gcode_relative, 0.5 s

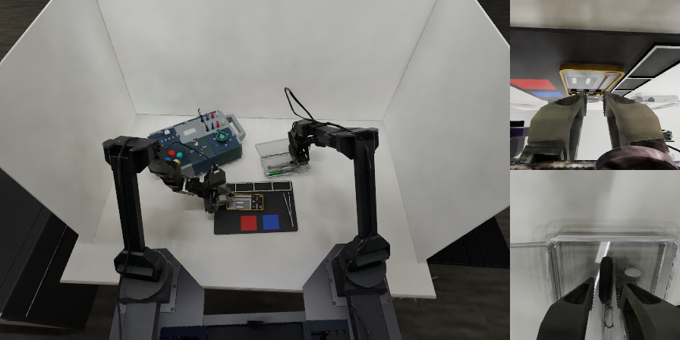R 462 -187 22, 0 0 -100, -99 -14 0, 18. L 298 70 36, 6 -77 -64, 100 7 1, 17. Camera -193 10 961, 55 -3 -84, -5 -100 0

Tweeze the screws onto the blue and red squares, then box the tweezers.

T1 G91 G1 X-14.3 Y3.2 Z55.6 A6.2 B-1.8 C5.4 S17.0
T2 G91 G1 X0.0 Y0.0 Z0.0 A0.0 B0.0 C0.0 S16.0
